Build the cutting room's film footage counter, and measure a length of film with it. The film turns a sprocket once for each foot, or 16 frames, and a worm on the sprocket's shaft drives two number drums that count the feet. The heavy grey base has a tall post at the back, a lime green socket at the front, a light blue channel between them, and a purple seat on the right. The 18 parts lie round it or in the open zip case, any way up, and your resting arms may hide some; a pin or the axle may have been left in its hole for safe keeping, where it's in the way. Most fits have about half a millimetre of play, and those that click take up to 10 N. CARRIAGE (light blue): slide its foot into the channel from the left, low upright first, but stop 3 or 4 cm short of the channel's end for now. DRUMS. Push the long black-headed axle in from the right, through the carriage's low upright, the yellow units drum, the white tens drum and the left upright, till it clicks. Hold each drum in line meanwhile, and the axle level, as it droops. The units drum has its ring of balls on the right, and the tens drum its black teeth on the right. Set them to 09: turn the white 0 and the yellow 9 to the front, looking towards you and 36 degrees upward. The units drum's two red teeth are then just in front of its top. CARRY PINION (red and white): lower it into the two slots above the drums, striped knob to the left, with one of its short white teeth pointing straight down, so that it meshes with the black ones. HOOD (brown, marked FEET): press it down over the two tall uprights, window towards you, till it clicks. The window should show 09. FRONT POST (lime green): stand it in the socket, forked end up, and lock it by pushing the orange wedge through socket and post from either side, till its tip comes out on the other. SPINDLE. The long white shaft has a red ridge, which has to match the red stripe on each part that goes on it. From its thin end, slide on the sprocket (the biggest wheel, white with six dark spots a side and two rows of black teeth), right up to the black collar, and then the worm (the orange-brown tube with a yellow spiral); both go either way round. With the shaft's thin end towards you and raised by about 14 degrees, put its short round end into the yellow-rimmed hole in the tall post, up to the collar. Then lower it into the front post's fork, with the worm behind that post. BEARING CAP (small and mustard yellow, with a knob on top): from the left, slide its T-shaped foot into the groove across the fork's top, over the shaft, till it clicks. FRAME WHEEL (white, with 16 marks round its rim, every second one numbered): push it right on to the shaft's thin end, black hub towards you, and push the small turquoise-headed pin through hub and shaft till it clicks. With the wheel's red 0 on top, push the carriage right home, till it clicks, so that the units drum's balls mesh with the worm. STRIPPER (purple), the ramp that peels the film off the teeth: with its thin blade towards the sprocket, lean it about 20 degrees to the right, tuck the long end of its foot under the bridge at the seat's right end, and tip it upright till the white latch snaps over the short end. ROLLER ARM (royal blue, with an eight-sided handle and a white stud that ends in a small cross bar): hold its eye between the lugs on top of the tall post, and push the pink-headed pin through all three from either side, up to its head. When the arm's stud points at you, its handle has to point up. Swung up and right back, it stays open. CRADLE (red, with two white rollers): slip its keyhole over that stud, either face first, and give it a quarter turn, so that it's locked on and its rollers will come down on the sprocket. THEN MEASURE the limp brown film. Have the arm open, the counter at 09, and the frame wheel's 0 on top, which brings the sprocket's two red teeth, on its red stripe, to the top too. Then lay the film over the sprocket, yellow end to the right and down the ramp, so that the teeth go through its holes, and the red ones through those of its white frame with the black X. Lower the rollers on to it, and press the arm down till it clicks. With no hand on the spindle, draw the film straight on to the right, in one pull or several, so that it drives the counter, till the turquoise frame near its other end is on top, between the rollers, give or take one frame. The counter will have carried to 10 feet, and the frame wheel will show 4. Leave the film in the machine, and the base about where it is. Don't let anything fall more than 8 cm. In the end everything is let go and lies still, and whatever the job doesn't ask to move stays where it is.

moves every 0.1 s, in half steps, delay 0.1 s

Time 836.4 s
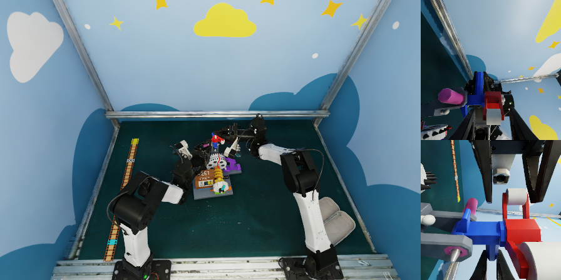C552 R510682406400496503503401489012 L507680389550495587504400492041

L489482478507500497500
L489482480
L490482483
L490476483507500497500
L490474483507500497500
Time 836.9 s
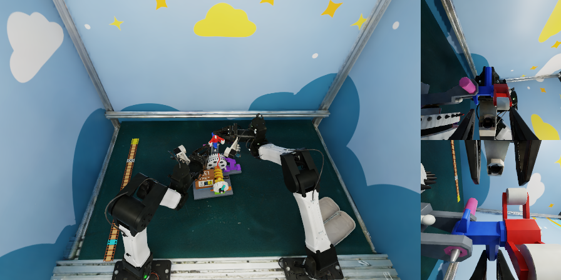C552 R510682406400496503503401489012 L505682385550496587504400493041

L490474483507500497500
L494474488507500497500
L495474494507500497500
L497474498507500497500
L497474498507500497500
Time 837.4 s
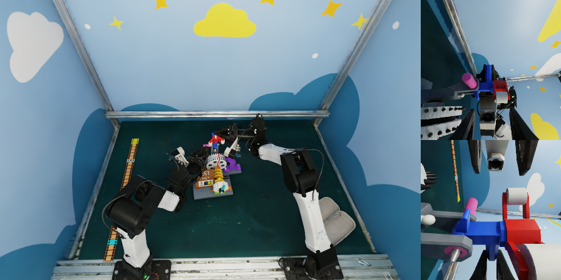C552 R510682406400496503503401489012 L505681383550496587504400493041

L497476498507500497500
L497476498507500497500
L497480498505500496500
L498486499
L498494499
hold
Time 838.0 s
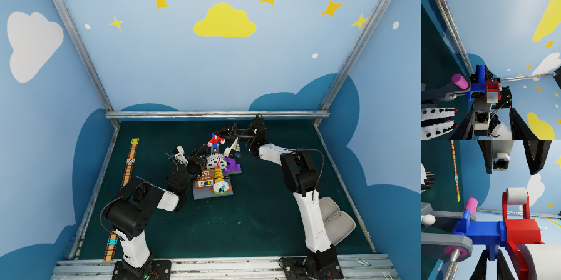C552 R510682406400496503503401489012 L504678383550493586503401490041

hold
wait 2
R501508506488504496490 L487508481499496509540
R503516507475504494490 L473518462497492518540
R501520508461502492490 L469524439496490524524
R502524511453502491490 L474528430493488527500
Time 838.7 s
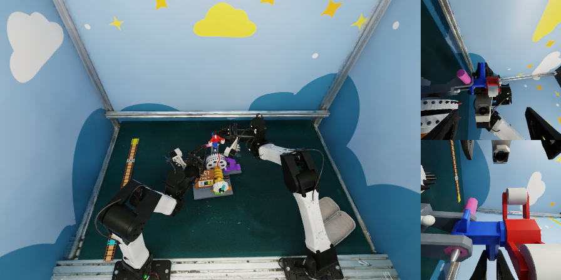C552 R510682406400497504502400494012 L501679377548495587506401490082

R501520508460502491490 L485530452494490523500
R501522506457502492490 L495538455493492524500
R501524506454502492490 L498546457490492525500
R501526506448502490490 L501550447489492526500
R501528506445500491490 L501544450493492524500
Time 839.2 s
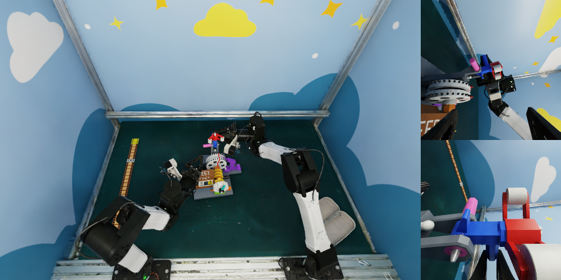C552 R510685408400503505498402519012 L499682365546501589516402493083

R500528503444500490490 L500544458493490524500
R502530501444500490490 L498548464490488525500
R501528498444500490490 L497546463492488526500
R502528497445500491490 L497546463492486526500
R501526496447498492490 L497554459489484529500
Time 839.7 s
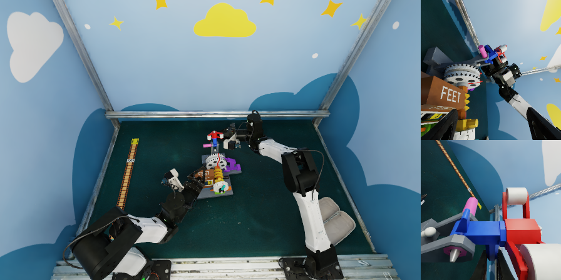C552 R510690408401510503493413549012 L500686356543506590525403495083

R502524494451498493490 L498558457489484534500
R502520494457498494490 L502562452487484535500
R502516494462500495490 L503566451488482538500
R501512496471498496490 L513572450488484541500
R501508498478498497490 L517574451489486544500
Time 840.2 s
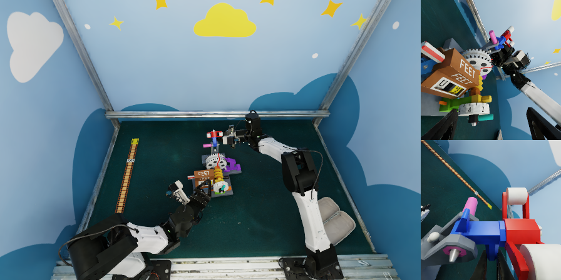C552 R510693408401514501490428568012 L505692345539516591537407500083

R501504498486498500490 L524572463488488545500
R501504498491500499490 L527560475490488542500
R501502498493500500490 L519540491494488530500
L517536500495490528500
L517532504494492525500
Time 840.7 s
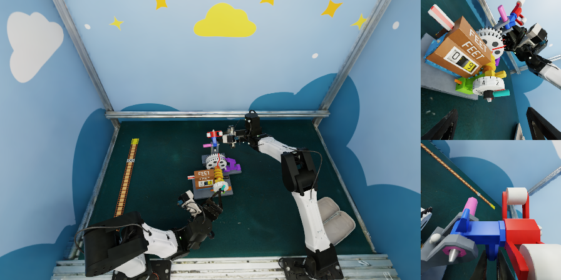C552 R510693407401514499489431572012 L511701340533526591553415505083

L524528504496494524500
L523526502497496522500
L515524503496496519500
L510522507497496518500
L509516511497494515500
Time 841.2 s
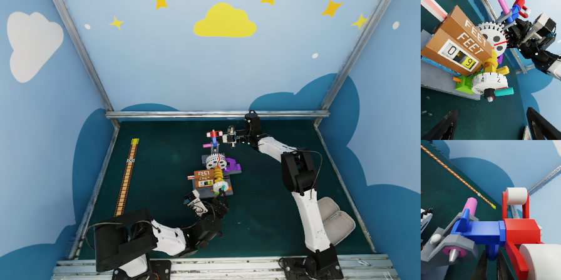C552 R510693407401514499489432573012 L516702341531529591557418507083

L510518514500494514500
L510516514500494514500
L502518511500494514500
L499512509499494512500
L495512507499494512500
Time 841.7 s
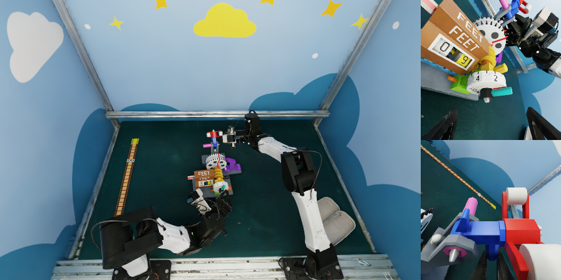C552 R510693407401514499489432573012 L518702342530529591558419507083

L495514507498496513500
L495514507498496513500
L495514507498496513500
L497512505499496512500
L496512502500496510500
L494510501500498507500
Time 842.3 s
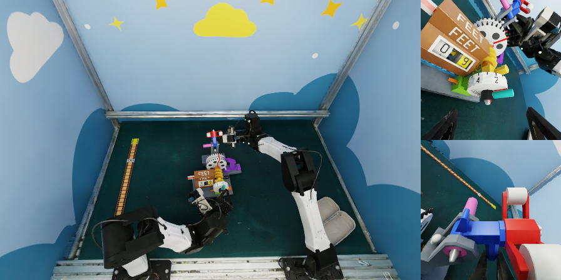C552 R510693407401514499489432573012 L518704343527531591561421509083

L497504500
hold
hold
hold
R500500500503500500490
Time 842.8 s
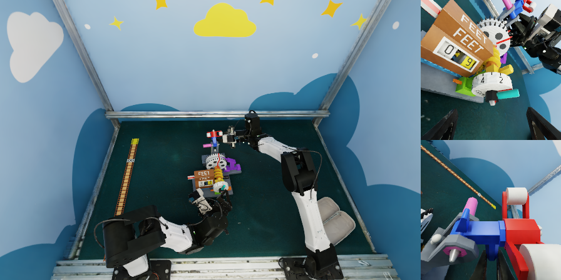C552 R510693407401514499489432573012 L517704343526532591562422509083

R499500502504502498490
R500502497504500498514
R500504493502496497512
R519500494502498497510
R534478490503494502500
R541468487500494503500
R544466487498494503500
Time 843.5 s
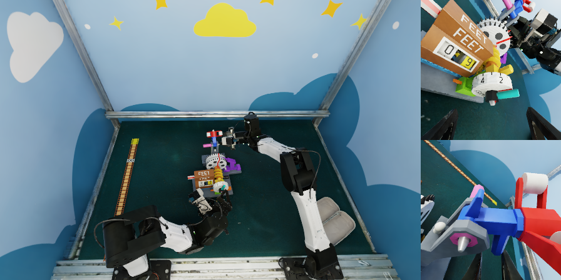C552 R512700408402519501488432573024 L517704343526532591562422509083

R541448490503494507500
R528432488508492510500
R520426482509490511500
R517418483511488512500
R519412484512488514500
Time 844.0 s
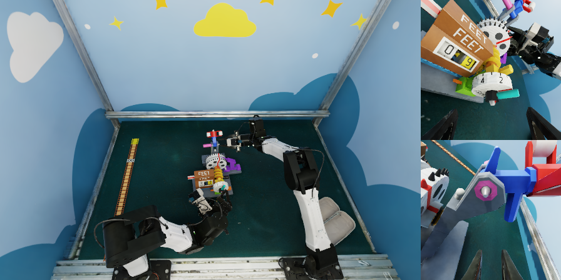C552 R518704409402522503488436576024 L517704343526532591562422509083

R522408486514490512500
R518406485515490513500
R512406484515488513500
R505404482514488515500
R501400481514488515500
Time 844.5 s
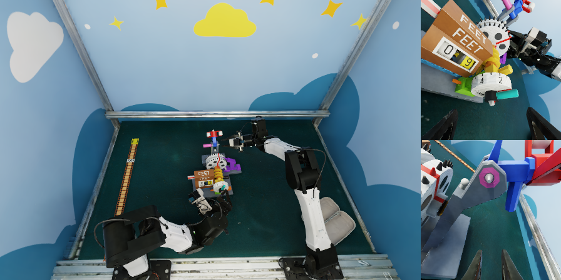C552 R521705410403522504489437577024 L517704343526532591562422509083

R503400482514488515500
R503400482514488515500
R502404484515490513500
R501422488512492511500
R500448493510494507500
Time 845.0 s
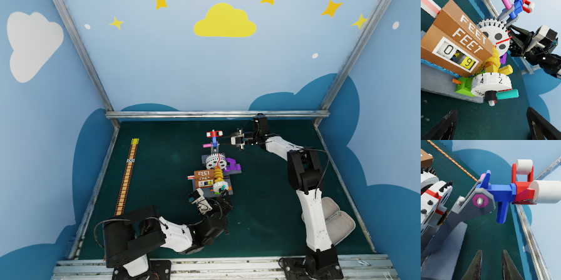C552 R521695408402517501489432573024 L517704343526532591562422509083

R500480497
hold
R500506503
R500508503
R500508503
R500506503
R500508503
R500506503
R500506503
R500506503
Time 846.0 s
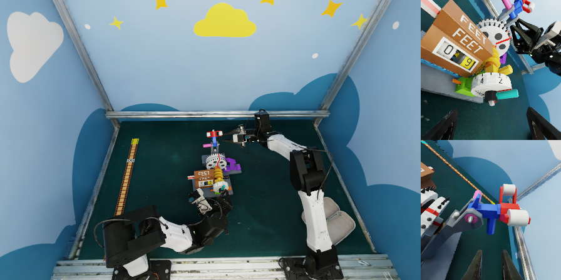C552 R521692407401516500489431571024 L517704343526532591562422509083

R499506504
R499506504 L510502514501502498500
R499504504 L518504527502504497500
R500506503 L519504525
R499506502 L523504526
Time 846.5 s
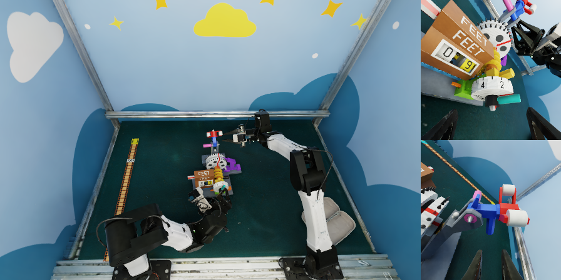C552 R521691407401516500489430571024 L517706346526532591562422510083

R499508502 L523500523
R499506502 L520502527
R500506500 L515506523500504503500
R500506500 L516504516
R500506500 L516502516
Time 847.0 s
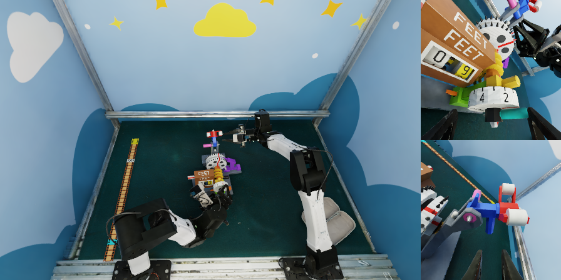C552 R521691408401516500489430571024 L519706351527531591561421509083

R500506500 L514506515500502503500
R500506500 L512508518
R500504500 L511508515
L512504511
L513502506
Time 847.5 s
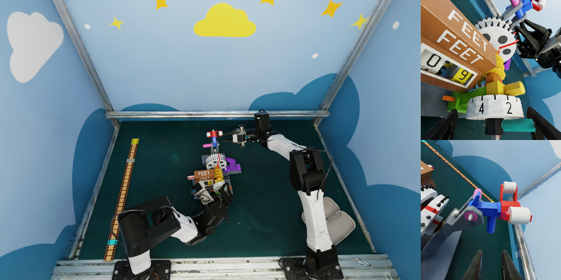C552 R521692408401516500489431571024 L519707353526532591562422509084

L512500504
L510500502
L509502504
L509502504
L508502503
L504500501
hold
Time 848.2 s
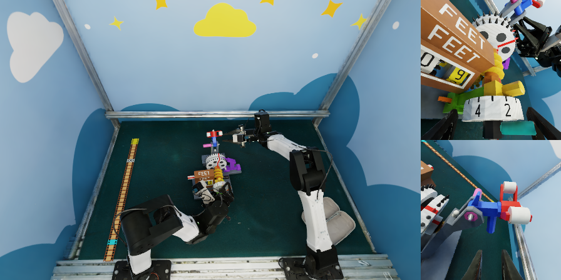C552 R521692408401516500489431571024 L520708353527531591562422509084

L502500501500498500460
L500500500500498500460
L497506498499498502460
L495506497499498502460
L495506497499498502460
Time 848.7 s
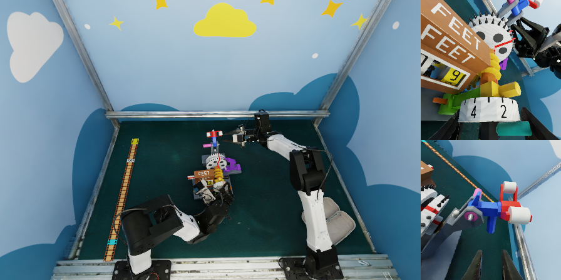C552 R521692408401516500489431571024 L521707354527530591561421508069

L495506497
L497506498
L496506499
L494506498
L496506499
L496506499
L496506499
L497506498
L498506499
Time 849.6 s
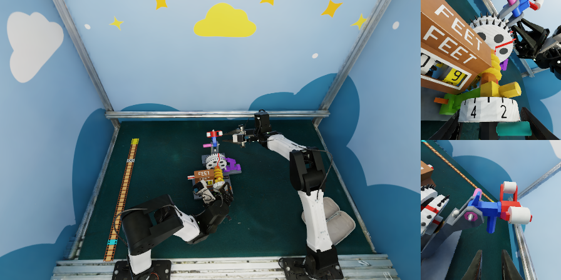C552 R521692408401516500489431571024 L521707354526530592561421509069

L498504499
L498504499
L498504499
L498504499
L498504499
L498504499
L498504499
L498504499
L503496500500502490490
L506490502502502480490
L506488502504502473490
L506486502504502471490
L505488503504502471490
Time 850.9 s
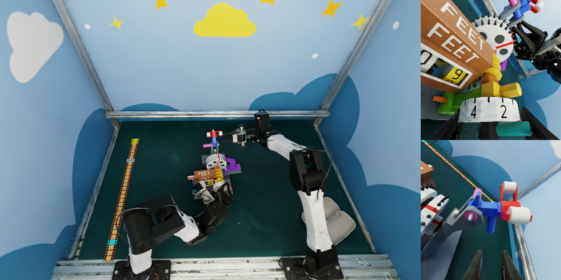C552 R521692408401516500489431571024 L521707354528527592555417508069

L505488503502504472490
L505486503504502473490
L505486503504502473490
L505486503504502473490
L505486503505502472490
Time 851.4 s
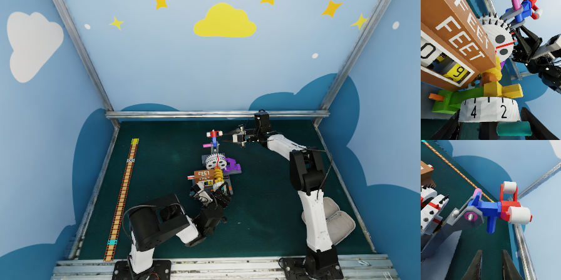C552 R521692408401516500489431571024 L521706354531523592544411507069

L505486503505502472490
L503486502504504473490
L503486502504504473490
L503486502504504473490
L503486502506502475490
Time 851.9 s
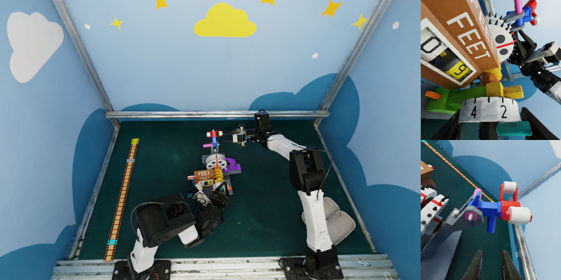C552 R521692408401516500489431571024 L520706354534517592533406505069

L503486502506502475490
L503488502506502475490
L503488502504502476490
L502494501502504480490
L502500501500504486490
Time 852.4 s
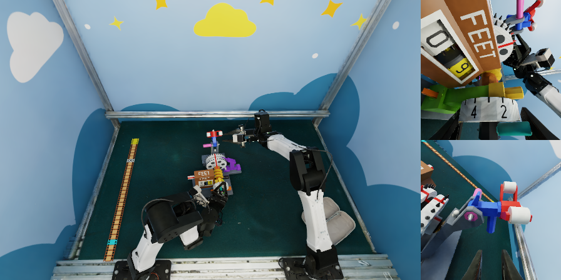C552 R521692408401516500489431571024 L520706354535511593522402503069

L502500501501504488490
L502500501500502493490
hold
hold
L500506500497502505490
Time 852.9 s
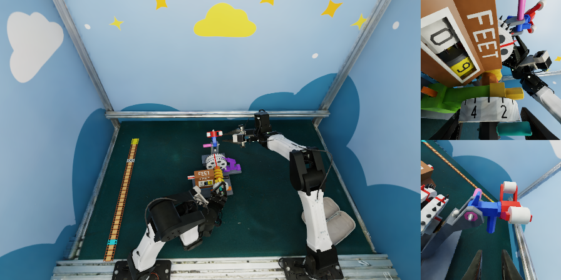C552 R521692408401516500489431571024 L520706353536510593519402503069

L500512497495500514490
L500514497496500517490
L500512497496500519490
L500510497495500521490
L500512497494500525490
L498512499495498528490
L498512499495498528490
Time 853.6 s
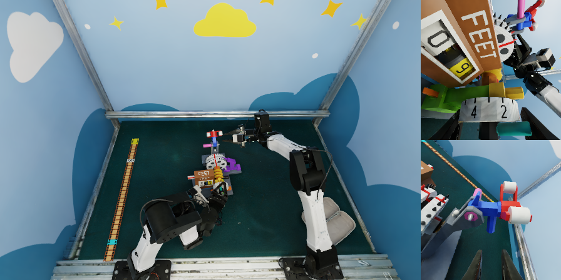C552 R521692408401516500489431571024 L520706353535514593526403504069

L498510499495498528490
L498508499495498528490
L498508499496498527490
L498504499498498523490
L500500500499498519490
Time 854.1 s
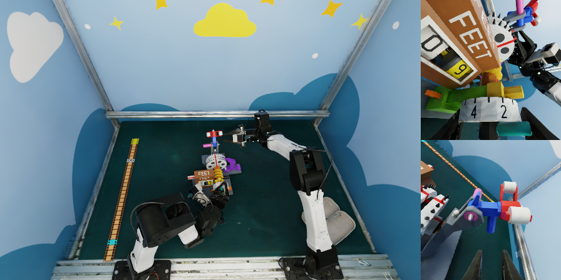C552 R521692408401516500489431571024 L521706354534519592535407506069

L500498500498498516490
L500498500499498512490
L500500500500498510490
L500500500500498510490
L500500500500498510490
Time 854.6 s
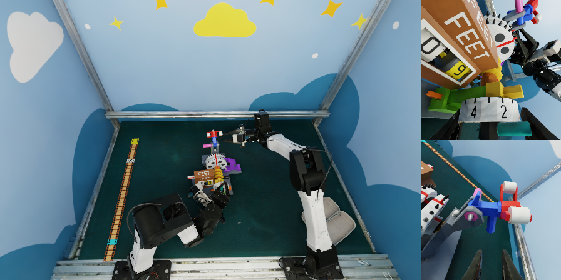C552 R521692408401516500489431571024 L521706354533520592538408507069

L500500500499498504490
L500500500498500499490
L497500500500498497518
L493500503500496497518
L488498489500496497516
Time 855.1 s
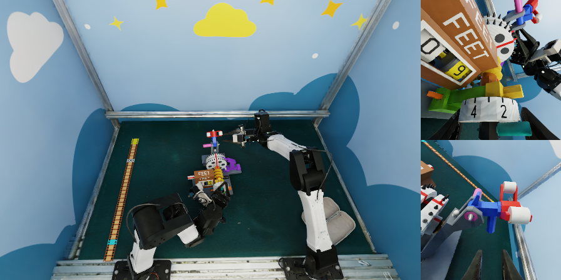C552 R521692408401516500489431571024 L520708353531523592542410509085

L491484479501498491500
L492480470502500490500
L496482475501500488500
L502480480502502487500
L504478481502504487500
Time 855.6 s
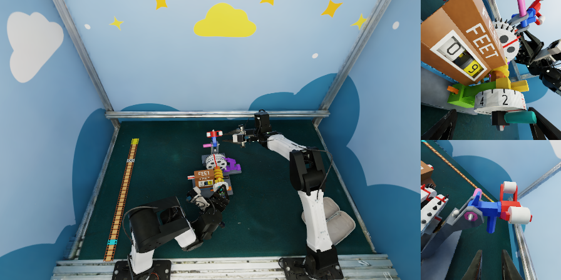C552 R521692408401516500489431571024 L517708350528524593544411510085

L505476479503504485500
L508474479503506485500
L508470481504504483500
L509462487505502479500
L512460494506502477500
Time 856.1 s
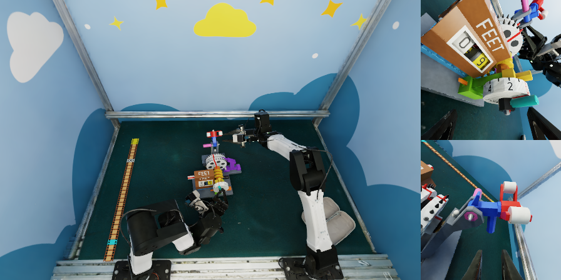C552 R521692408401516500489431571024 L516710346530527592547412510085

L511462498506502477500
L510464500506502477500
L512462501506500477500
L513460502506500477500
L513462502506502477500
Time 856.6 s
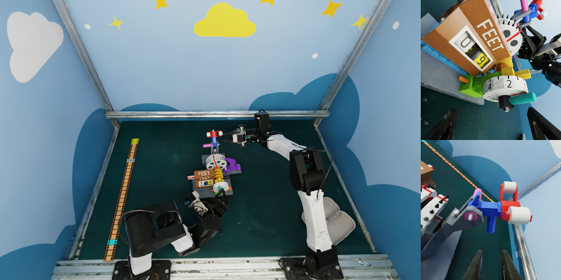C552 R521692408401516500489431571024 L516709345530526592546412510085

L512468504505502482500
L509478501505502486500
L507486500503502492500
L506494499
hold
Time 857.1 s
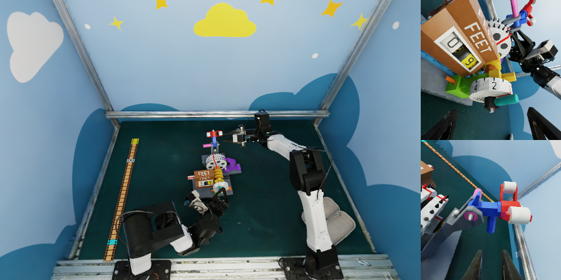C552 R521692408401516500489431571024 L517705345532521593538408508085

hold
hold
L501504498
L500504500
hold
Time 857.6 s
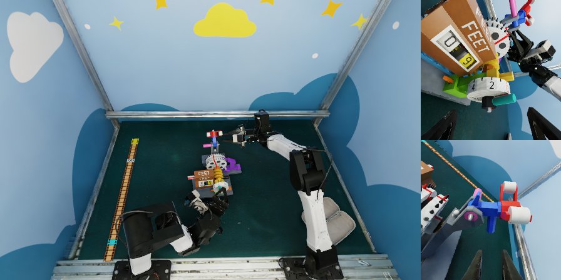C552 R521692408401516500489431571024 L518704345533520592537408507085

hold
hold
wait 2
R506498492495502497527 L497506500497500508466
R510498485493502493527 L494508501495502511466
R515494479492504490514 L494504501495502511481
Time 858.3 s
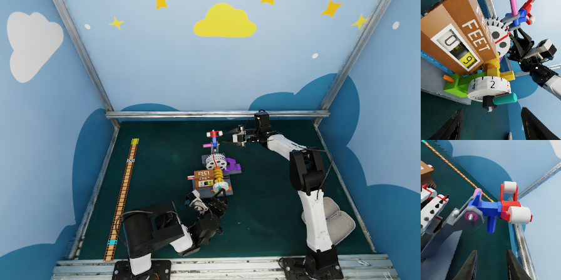C552 R521693407401517500488432573050 L518705345533522592539408508053

R518486474495504489500 L494496501493502510500
R518474471498506489500 L493496503493502510500
R516462470502506490500 L490496503493502510500
R515462469504506488500 L488498506493502510500
R514470466502506487500 L487500508493502510500
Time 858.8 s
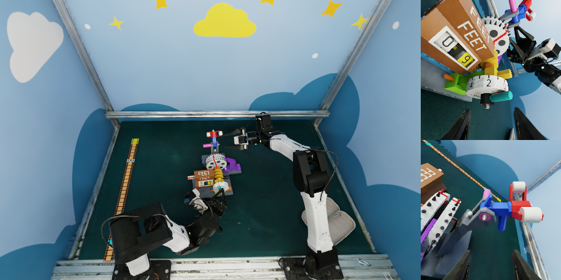C552 R524692403403522501486437576050 L517703344535526590543410509052

R514478463499506484500 L485500507493502510500
R514484459498508482500 L484500506495504511500
R516486450496508478500 L483500507494504513500
R516486443496510475500 L481502506494504513500
R518488432494512471500 L478504504492504514500
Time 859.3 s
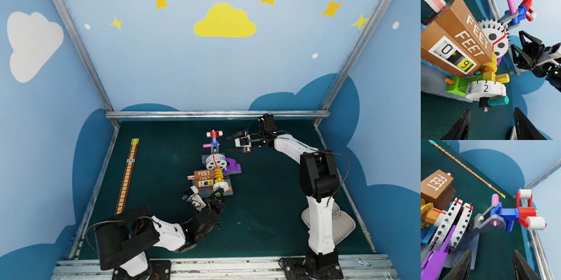C552 R527691396405532504483441579050 L515701345536529589546412511052

R520494423493514468500 L476506503492504514500
R516500411490514466500 L475508504492504514500
R512504403489514463500 L473512503491504516500
R510506416489512468500 L476514503492504514500
R510508416489512468500 L477514501492504514500
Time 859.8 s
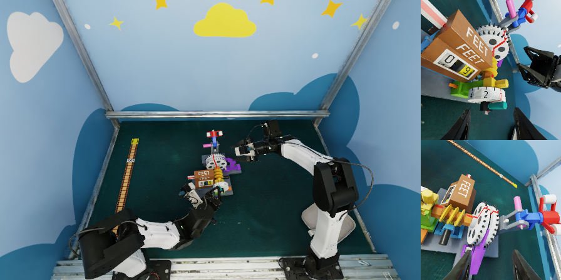C552 R531691380413549508480450584050 L512700346537534586550414513052

R509512414489514468500 L476514500492504514500
R511516408486514468500 L474512502492504514500
R508514405487514466500 L472510502491504513500
R508516408487514466500 L469512503491506513500
R510516426489514470500 L473512503492504511500
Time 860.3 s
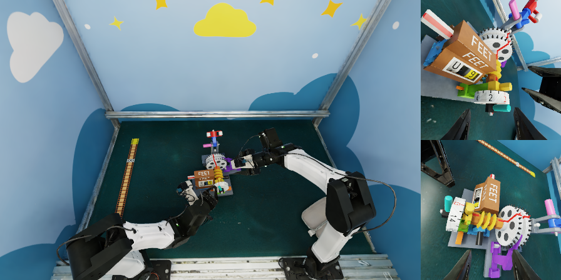C552 R531693364424565509477460589050 L509699346538539584554417514052

R510520424489514470500 L472514502492506514500
R509524421489514470500 L470514501491508516500
R508520433490512476500 L473512500492506514500
R508518433491512474500 L470510501491506513500
R509520435491514471500 L467514499490508515500
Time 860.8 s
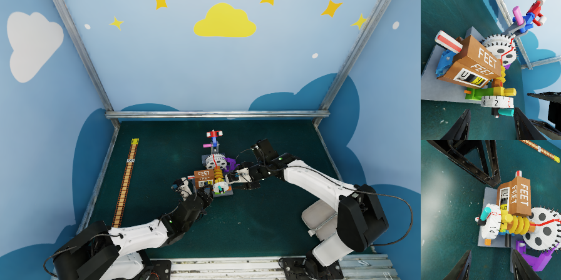C552 R531696351435576508476470592050 L504699347538543581558420515052

R509528425489516468500 L459512503488508516500
R509530421487518466500 L457510502487512518500
R511538422487520464500 L456514501486514520500
R510542419484522460500 L457512499486516520500
R500548420486520458500 L456508501486516520500
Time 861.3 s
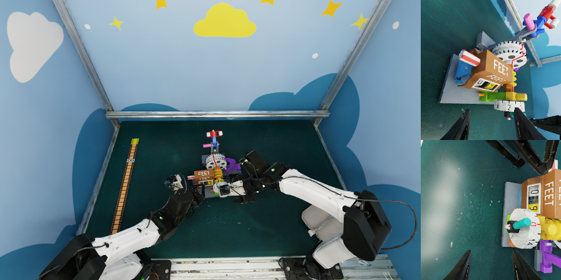C552 R528701336451587505478482596050 L495701348537552577565426518052

R494554425485516455500 L457502502487518518500
R499546450489514463500 L470496504491516513500
R491544474491512467500 L468494504491516513500
R482538490494510471500 L462494505490516515500
R472534505496508475500 L447494509490518518500
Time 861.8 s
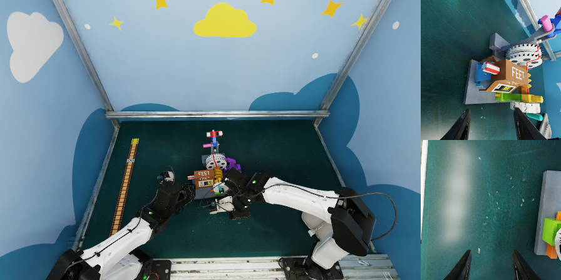C552 R525710327471596499481496598050 L486702349537561570572434520052

R471534506496504478500 L443494509490520518500
R488520506499504484500 L438498505488524521500
R499506502501502491500 L434502503486526524500
R506498495502500494500 L429504504484528526500
R505496493502498494500 L424510503483528527500
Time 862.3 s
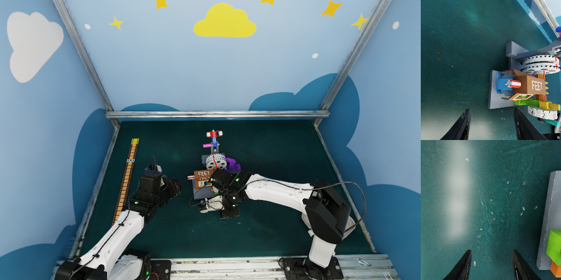C552 R520715328478597497484499599050 L470702353532571563581445520052

R505496493502498494500 L436510501484526523500
R505496493503496495500 L437508502485524521500
R503498495 L432506506485522521500
R502498497 L421506511485520521500
L440504509487516518500
